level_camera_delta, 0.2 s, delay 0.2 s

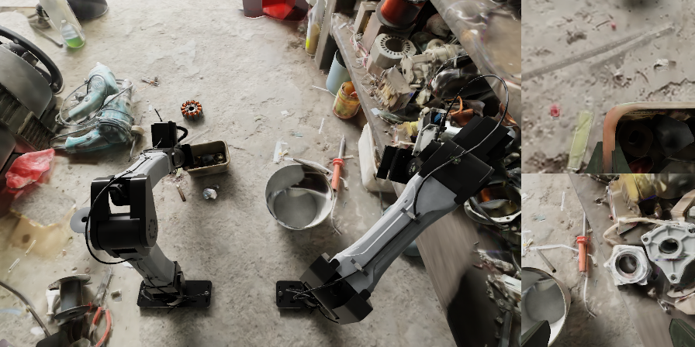R 329 528 319, 15 80 57, 96 1 -27, 92. L -250 797 515, -2 82 57, 97 -12 22, 7. Camera 858, 1 87 49, 100 -2 0

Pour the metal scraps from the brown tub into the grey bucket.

R500500500500500500500 L500473502497500500493
